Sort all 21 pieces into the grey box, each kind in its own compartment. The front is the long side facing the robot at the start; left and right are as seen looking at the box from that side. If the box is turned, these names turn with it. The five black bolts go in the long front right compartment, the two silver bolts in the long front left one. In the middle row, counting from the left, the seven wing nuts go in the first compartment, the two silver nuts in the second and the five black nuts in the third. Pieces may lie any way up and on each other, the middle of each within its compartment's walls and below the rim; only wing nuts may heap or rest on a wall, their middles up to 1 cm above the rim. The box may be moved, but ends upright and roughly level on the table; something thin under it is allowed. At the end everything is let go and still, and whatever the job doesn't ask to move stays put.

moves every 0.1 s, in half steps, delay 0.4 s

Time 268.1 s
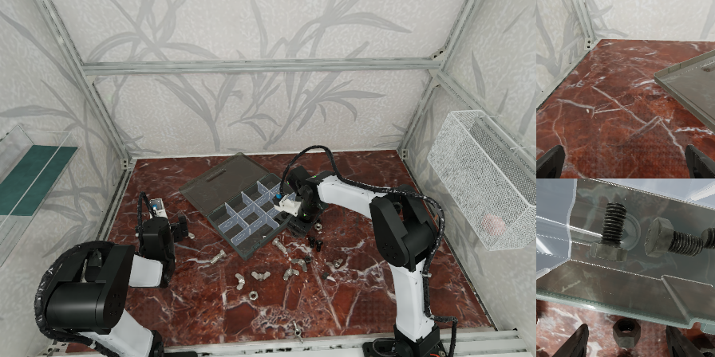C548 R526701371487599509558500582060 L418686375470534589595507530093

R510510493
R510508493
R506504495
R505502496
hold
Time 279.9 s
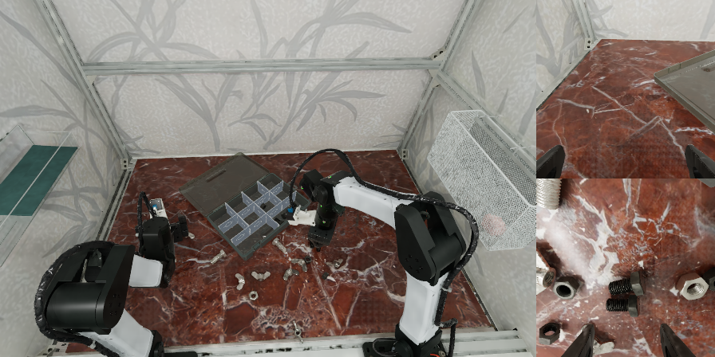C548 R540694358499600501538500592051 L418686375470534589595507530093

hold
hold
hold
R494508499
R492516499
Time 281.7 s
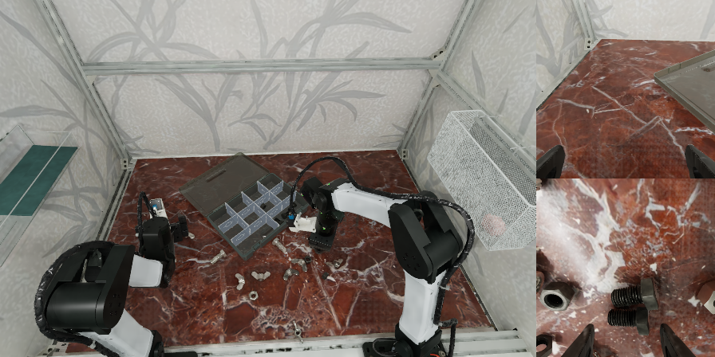C548 R541700356501600499538501592051 L418686375470534589595507530093

R496512501
R496512501
R496510501
R497508500
R497504500
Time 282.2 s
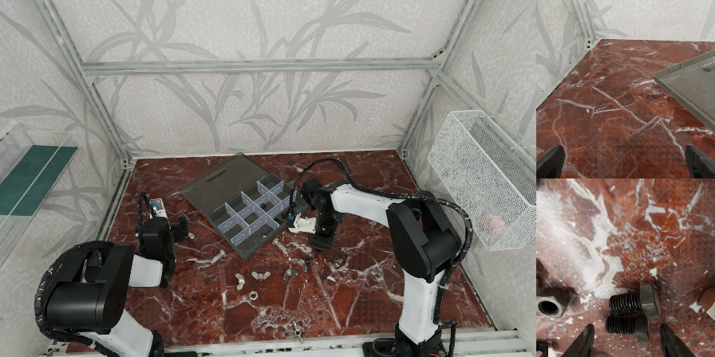C548 R541702357501600499538501592051 L418686375470534589595507530093

hold
hold
hold
hold
hold
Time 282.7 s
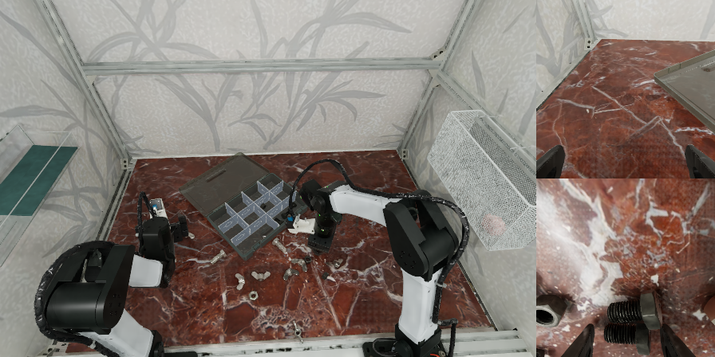C548 R540703357501600499538501592051 L418686375470534589595507530093

R500498500500500500460
R500498500500500500460
R500496500500500500466
R500496500500500500466
R500472500500500500466
R500448500
R498426504501502502490
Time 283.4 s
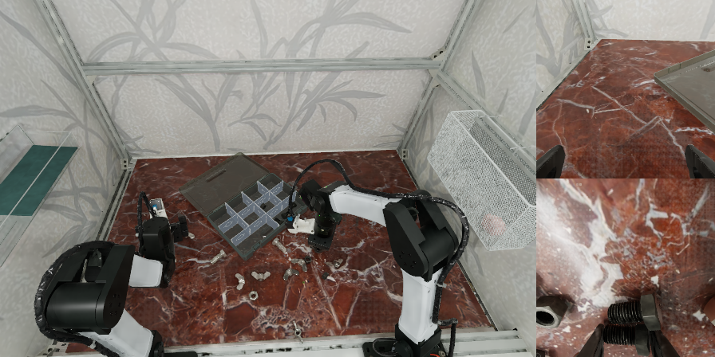C548 R540703357501600499538501592035 L418686375470534589595507530093

R494408512507506502490
R482406533512514503490
R473408547515522504490
R463420567517528503490
R459442572514530502490
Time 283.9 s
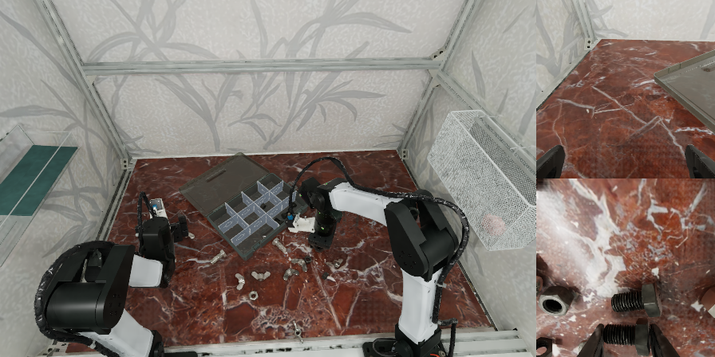C548 R540700357502600497539502592035 L418686375470534589595507530093

R460466571509532498490
R478480544503524498490
R476478548506524498490
R473474557508526501490
R460472577512528503490
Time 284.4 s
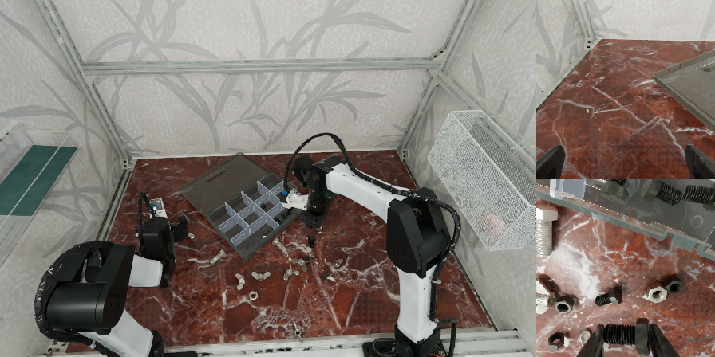C548 R533687368500600506550495586035 L418686375470534589595507530093

R471480559511522502490
R475490553510524503490
R475498553508526501490
R475494551511522502490
R486510538511520502490
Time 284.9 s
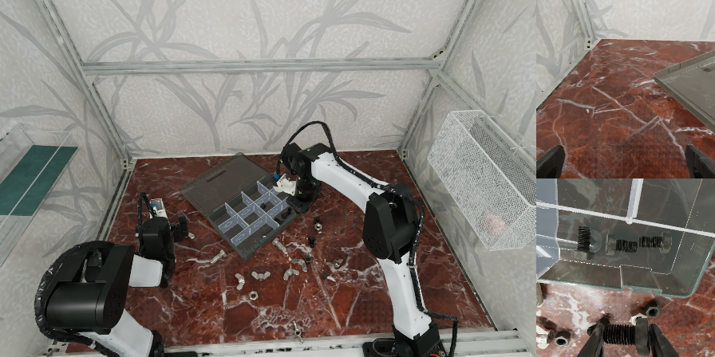C548 R526685381500599510563492577035 L418686375470534589595507530093

R497520517508516501490
R499514516507512502490
R499516518508508504490
R497512522511506505490
R499518518510504503490
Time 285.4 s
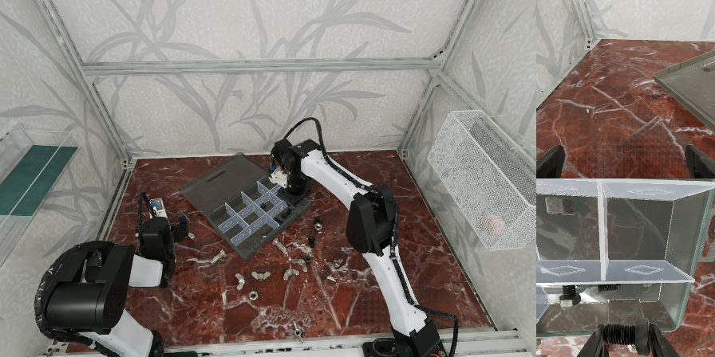C548 R522689388502599513572490568035 L418686375470534589595507530093

R501514519510502503490
R498504521511502505490
R498500524511502505490
R499498523511502505490
R501500519508502504490
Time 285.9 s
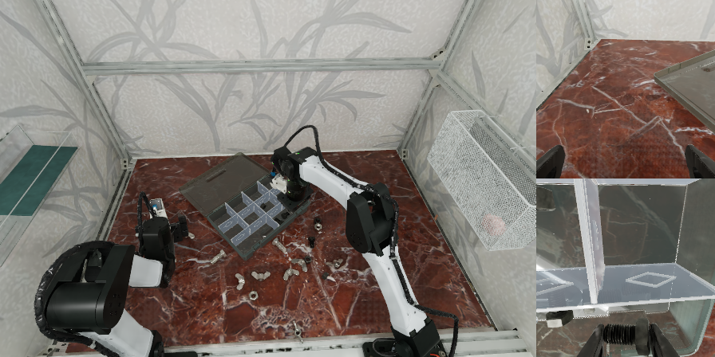C548 R522696388503599512575490566035 L418686375470534589595507530093

R503502518507502502490
R502496516507502502490
R503494515507502502490
R503494515507502502490
R503492515507502502490
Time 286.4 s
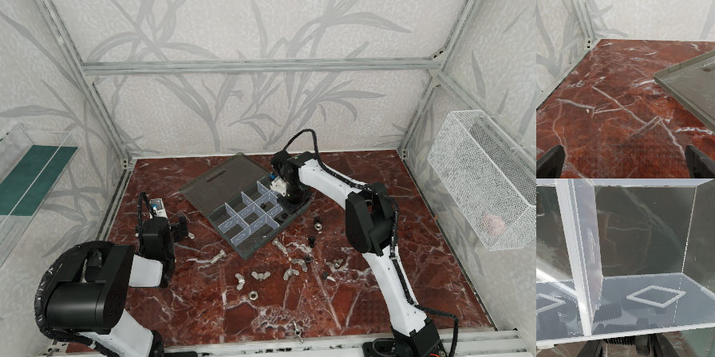C548 R522699389502599514575489566035 L418686375470534589595507530093

R504490512
R504488512
R503488510
R503486508
R503488508
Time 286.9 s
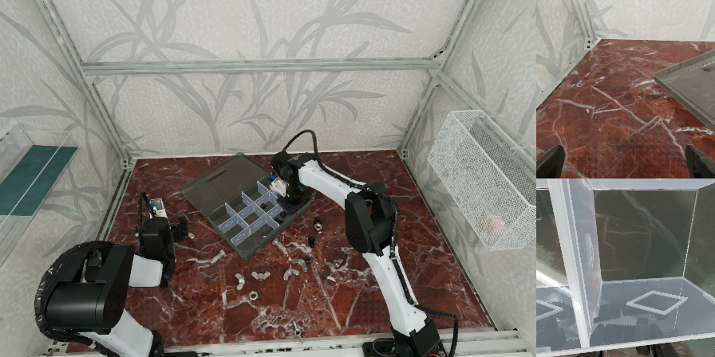C548 R522700389502599515575489565035 L418686375470534589595507530093

R500486507
R501486504
R500486503
R500486503
R498486501
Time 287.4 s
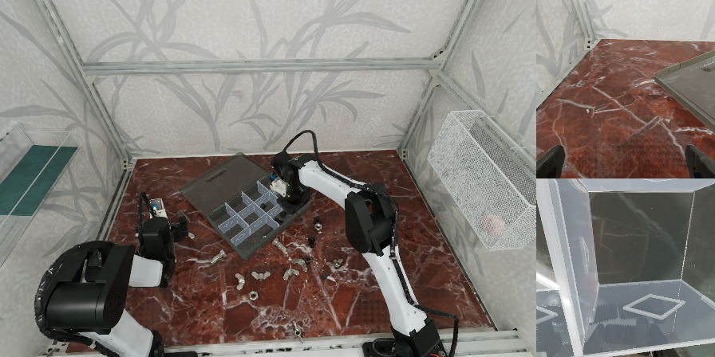C548 R522700390502599515575488565035 L418686375470534589595507530093

R498488501
R498490501
hold
hold
hold
hold
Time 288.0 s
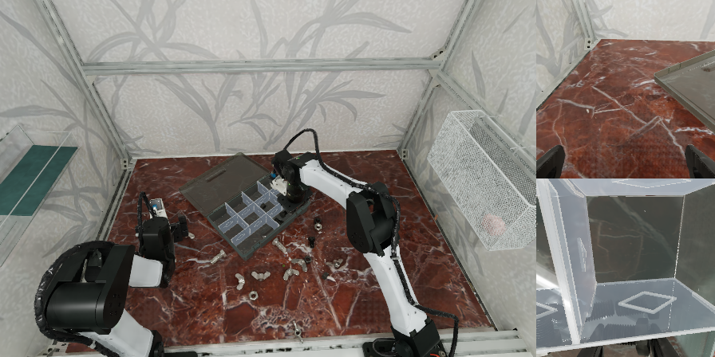C548 R522699390501599517575488565035 L418686375470534589595507530093

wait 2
R499502498499498498514
R500500500499498498508
R499500498499500498507
R499498498
R496474498
R494452499
R493426498
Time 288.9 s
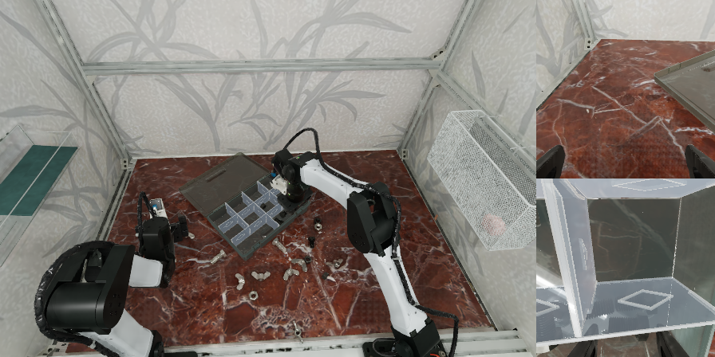C548 R522698390501599517575488565044 L418686375470534589595507530093

R494416492
R506438468490512500500
R517466448483524500500
R532504419474534499500
R540508406475540503500
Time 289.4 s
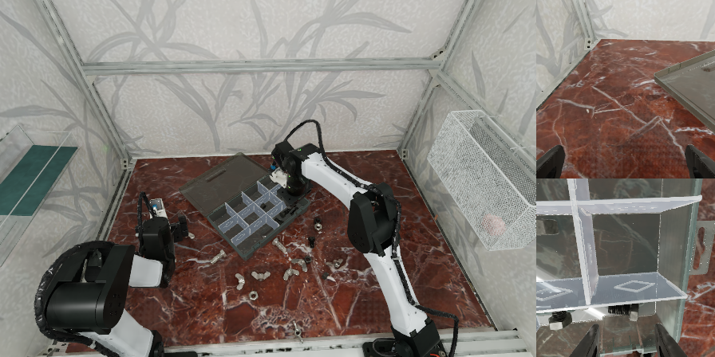C548 R521688392500598520576487564043 L418686375470534589595507530093

R533502416482536506500
R527500428490538510500
R524510438493540510500
R524524438490538510500
R520532446489538508500
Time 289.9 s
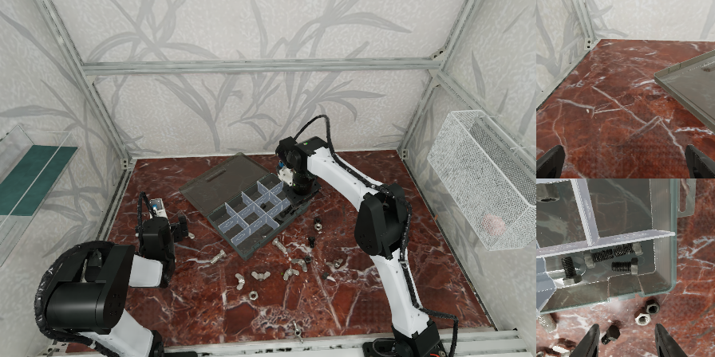C548 R527683382504599511584491553043 L418686375470534589595507530093

R514536458492536509500
R512536466493534508500
R511532472495528506500
R503530483496522505500
R498528491496516505500
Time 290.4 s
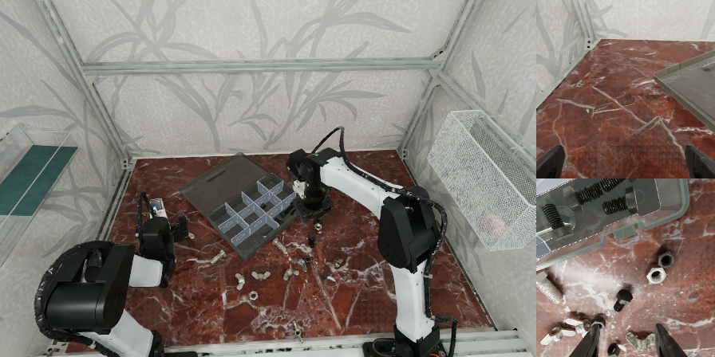C548 R533684368503600504594496535043 L418686375470534589595507530093

R496528495496512505500
R498528494495510504500
R500530493495508504500
R500532493494508502500
R501534492494508502500
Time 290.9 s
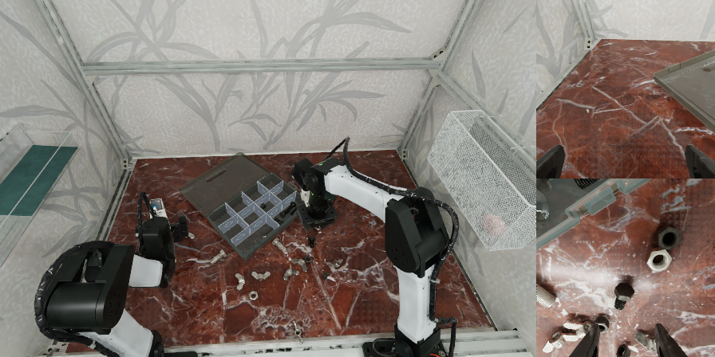C548 R536689364502600501597498522043 L418686375470534589595507530093

R501528492496506501500
R501524492496504501500
R500518493496504501500
R500516493496504501500
R500516493493502500500
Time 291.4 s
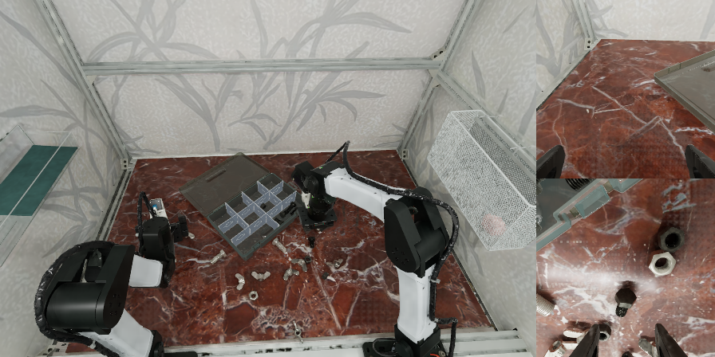C548 R536691364501600501598499519043 L418686375470534589595507530093

R501516492493502500500
R501514492494502499500
R502514493
R501512494
R500510497
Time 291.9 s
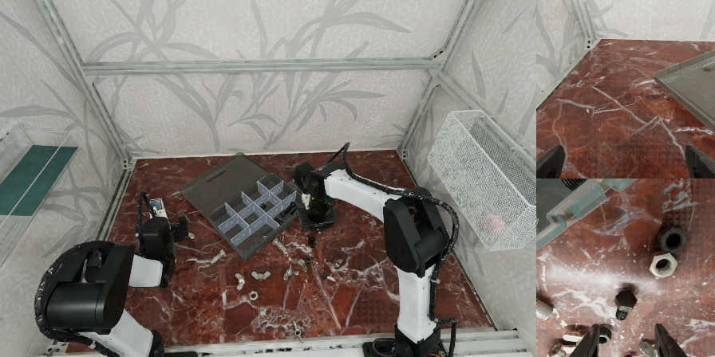C548 R536692364501600501598499518043 L418686375470534589595507530093

R500510497
R500510497
R502508499
hold
hold
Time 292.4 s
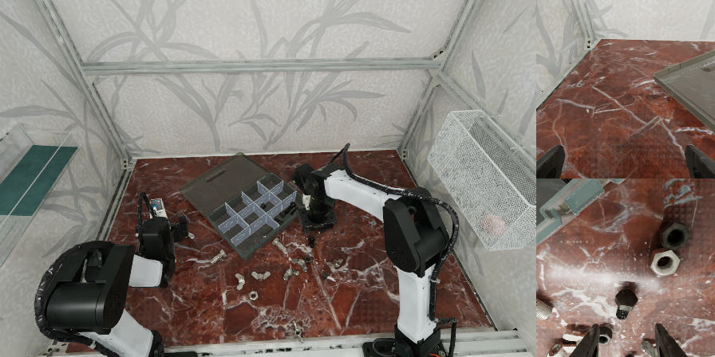C548 R536693363500600500599500517043 L418686375470534589595507530093

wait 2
R497514500500496500500
R497524500
R496532501500492500500
R494524502501494502500
R494518505501494502500
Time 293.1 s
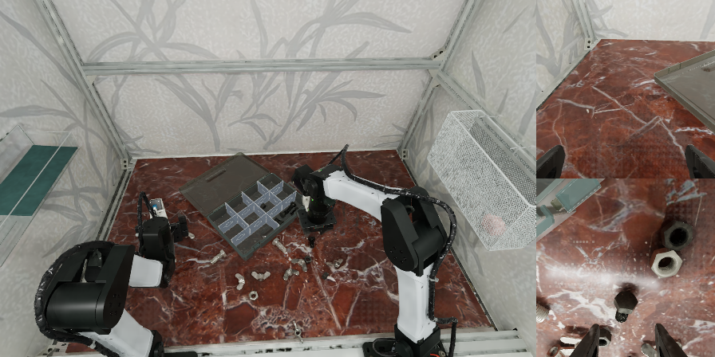C548 R536694363501600499599499517043 L418686375470534589595507530093

R494514505502494503500
R495516504
R496518501
R497518502
R495516504
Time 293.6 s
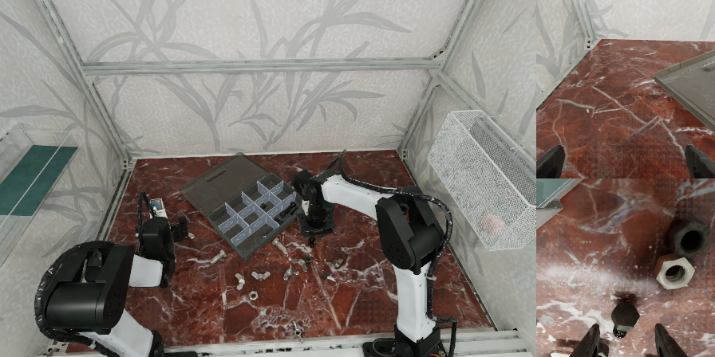C548 R536699362501600498598499518043 L418686375470534589595507530093

R497510502
R497506502
R497502502
hold
hold
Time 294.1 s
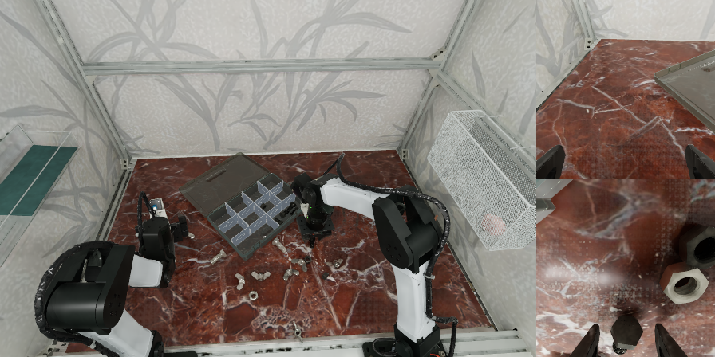C548 R536703362501600498598499518043 L418686375470534589595507530093

hold
hold
R499498498500498500460
R499496498500500500460
R499496498500500500476
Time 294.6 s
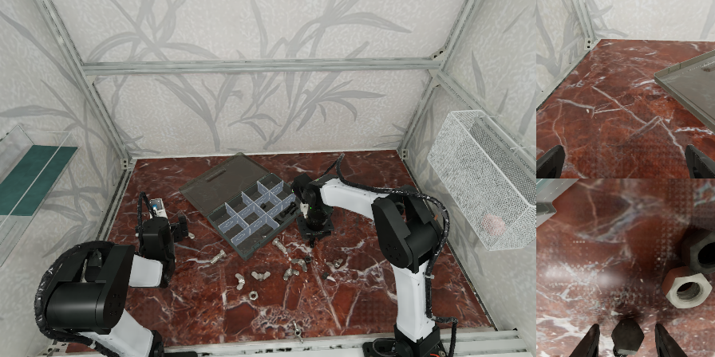C548 R535703363500600499598500519043 L418686375470534589595507530093

R500494500500500500476
R500472500500500500476
R500448500
R498426504503498500490
R494406509505494504490
R479402523510484507490
R465402533515472511490
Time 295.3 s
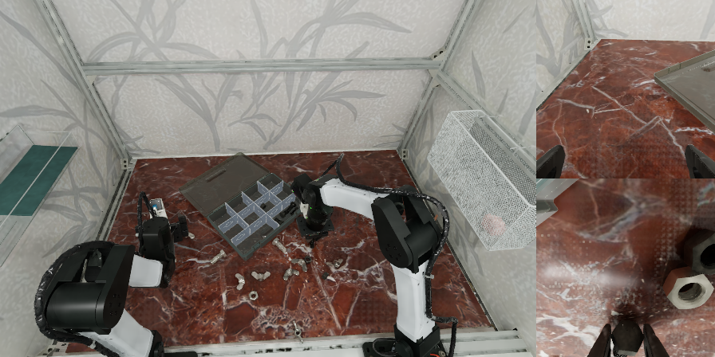C548 R536703362501600498598500520024 L418686375470534589595507530093

R450410547519466513490
R439422552519460513490
R442444543515464511490
R440466544513464508490
R439478545512464506490
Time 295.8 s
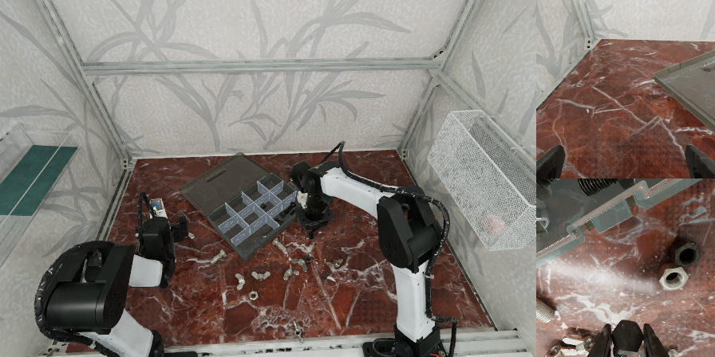C548 R533692367499600501596501527024 L418686375470534589595507530093

R443478544514468505490
R438482548518464507490
R438490548519462509490
R453490537516470508490
R461506531516476508490
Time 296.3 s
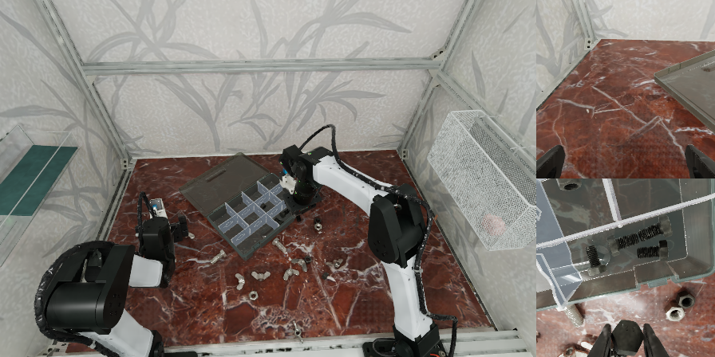C548 R522685377491599510588503547024 L418686375470534589595507530093

R469516522515482507490
R473512520513488508490
R476520515509492506490
R476520515509494506490
R476522515508496507490
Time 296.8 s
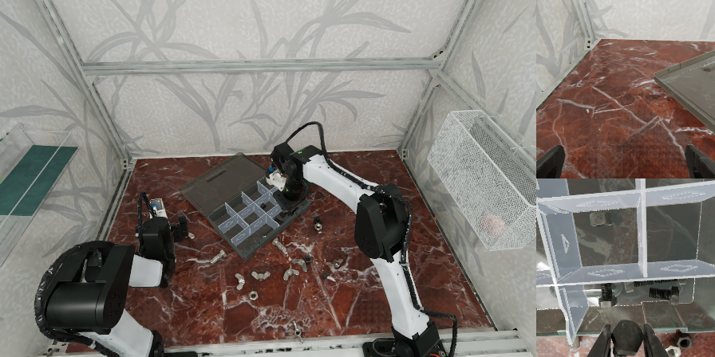C548 R515687383487598514578501563024 L418686375470534589595507530093

R479522513506498505490
R479516513506498505490
R481510511506498505490
R481508511506498505490
R482508509506498505490
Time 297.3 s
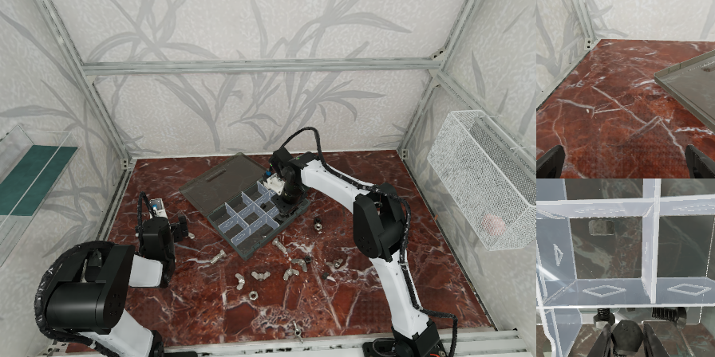C548 R514693385486598516575500566024 L418686375470534589595507530093

R482510509505500504490
R483506507504500505490
R485502506
R488502504
R488502504
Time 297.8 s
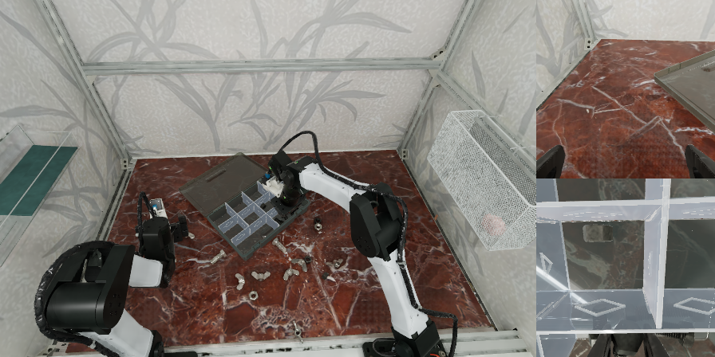C548 R513697386485598516575500566024 L418686375470534589595507530093

R488502504
R488502504
R490502503
R491502502
R494502499
R497502500
hold
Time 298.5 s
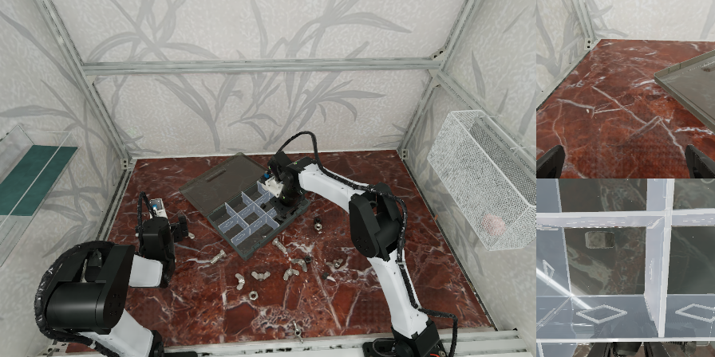C548 R512697386484597518575500566024 L418686375470534589595507530093

hold
hold
hold
R503500500500500497514
R503500500500500497508
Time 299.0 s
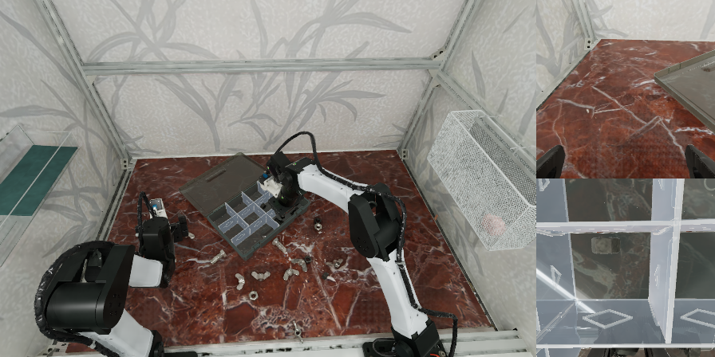C548 R510697387483597518575501566024 L418686375470534589595507530093

R503498500500500497506
R503490500
R506464498
R508442494
R513404488
R515370487
R516362481
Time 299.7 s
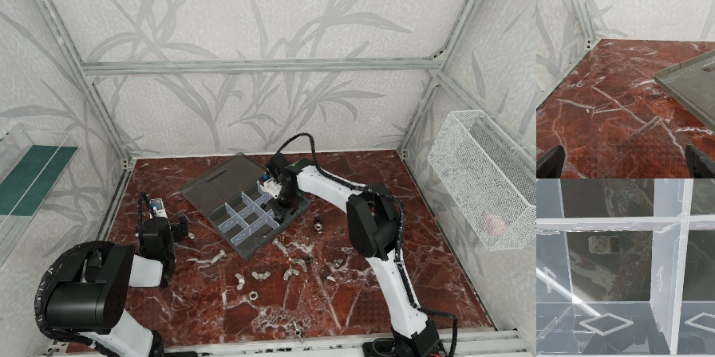C548 R511699386484597517575501566031 L418686375470534589595507530093

R516364471506498501500
R513388443503498500500
R508412422502498499500
R505446405500498497500
R503472403499498496500
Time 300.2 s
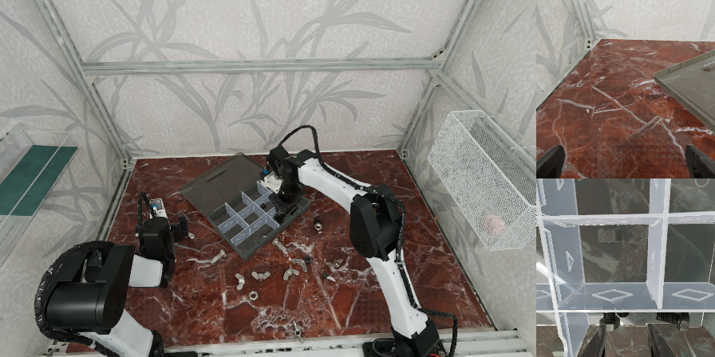C548 R512690384485598514575501566031 L418686375470534589595507530093

R502488412
R499482448507502502500
R496484464510502503500
R492484479512502506500
R493492473511502505500
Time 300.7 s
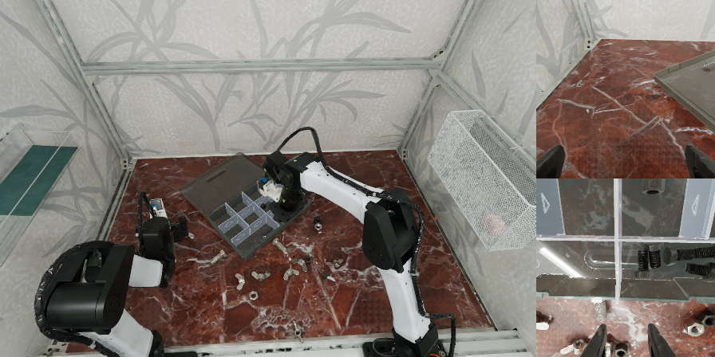C548 R512685368489599508573502569031 L418686375470534589595507530093

R494492472508500504500
R493478488512502506500
R496474501512502506500
R496474508513502508500
R497476510510500507500
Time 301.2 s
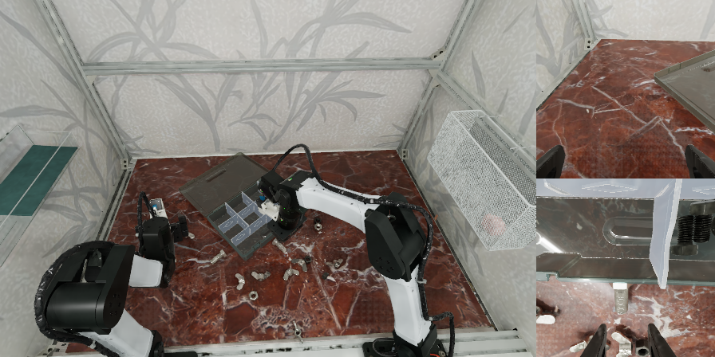C548 R511692357493600505573502569031 L418686375470534589595507530093

R499480506509500506500
R498482504509500506500
R500486503508500504500
R500488503508500504500
R498484504508500504500
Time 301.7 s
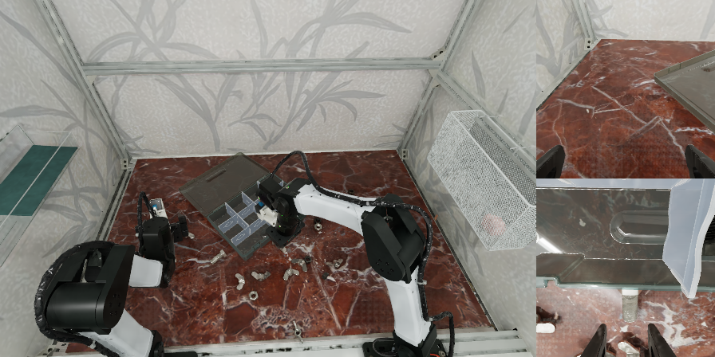C548 R510695356492600506573502568031 L418686375470534589595507530093

R498480504507500502500
R500478503507500502500
R500478503507500502500
R501478504507500502500
R502478503507498502500
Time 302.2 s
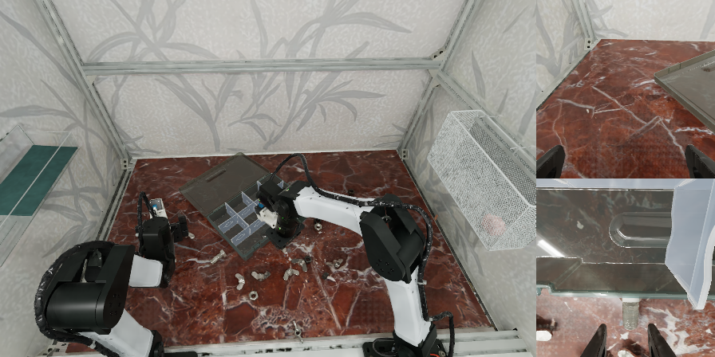C548 R510697356491599507573502568031 L418686375470534589595507530093

R502478503
R501478502
R500478503
R500484500
R500496500
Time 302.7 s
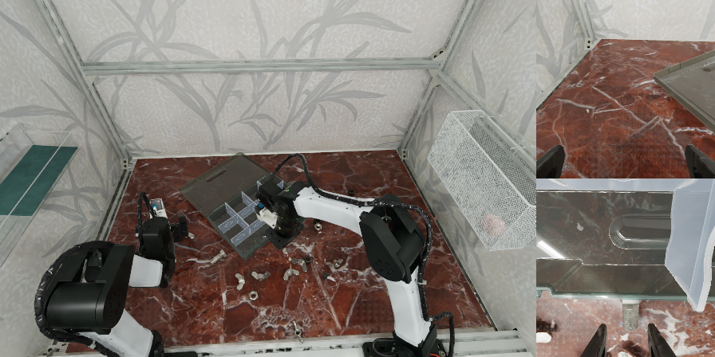C548 R510697356492599507573501568031 L418686375470534589595507530093

hold
R502506499
R502504499
R502504499
hold
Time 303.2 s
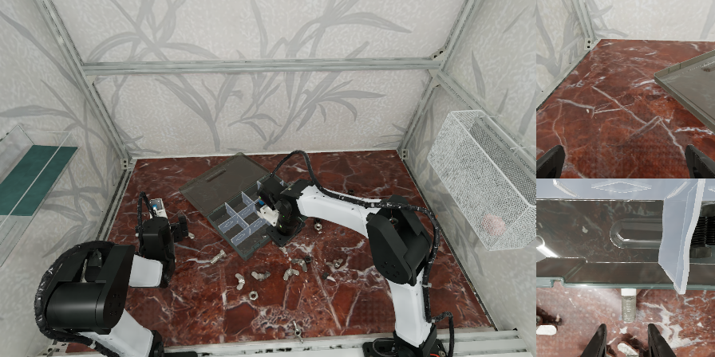C548 R510693357490599510573501568031 L418686375470534589595507530093

hold
hold
hold
hold
hold
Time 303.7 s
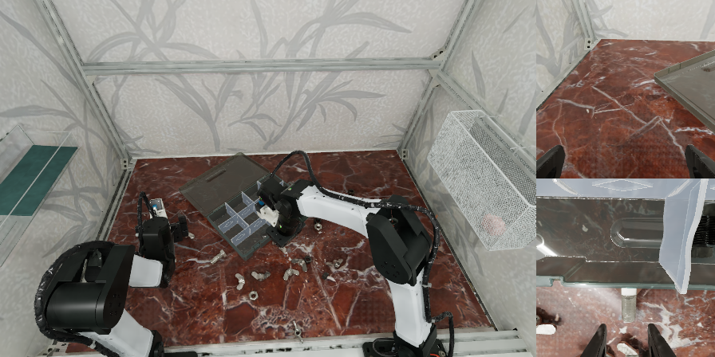C548 R510693357490599510573500569031 L418686375470534589595507530093

hold
R500518503
R498530507
R497538510
R497534510
R498536507
R499534506
R498536507
R498536507
R499538506
R499538506
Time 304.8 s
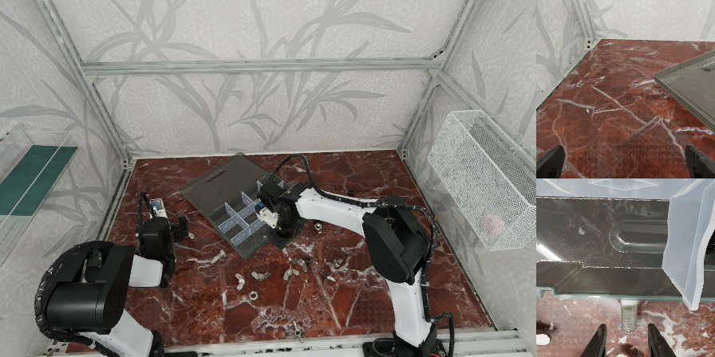C548 R510697357489599511572500569031 L418686375470534589595507530093

R501530504
R501524504
R501520504
R501518504
R502518503
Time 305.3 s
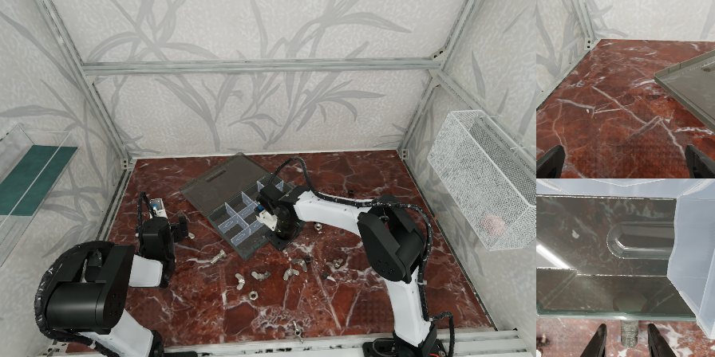C548 R509700357489599511572500569031 L418686375470534589595507530093

R502516503
R501508502
hold
hold
hold
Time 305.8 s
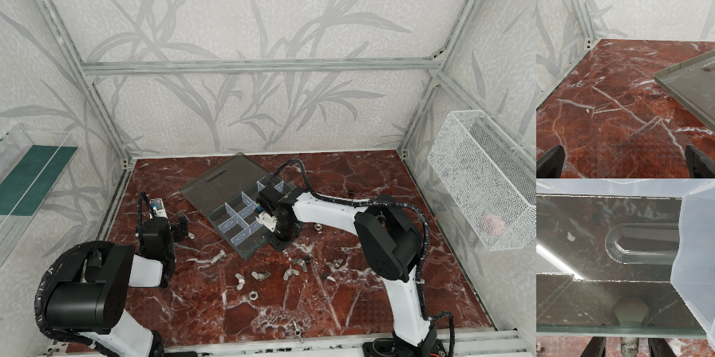C548 R509702358490599510572500569031 L418686375470534589595507530093

R501498502500502500468
R501498502500502500468
R501496502500502500487
R500496500500502500486
R503472498500502500486
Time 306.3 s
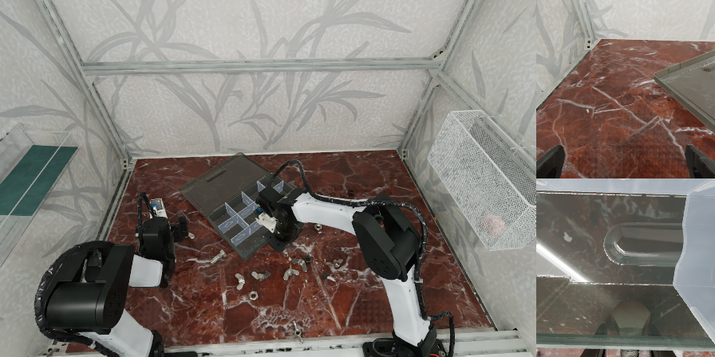C548 R509703358490599510572500569022 L418686375470534589595507530093

R505448494
R507416490500498500490
R506388491
R495384496507480502490
R490392497510464503490
R484416495509450498490
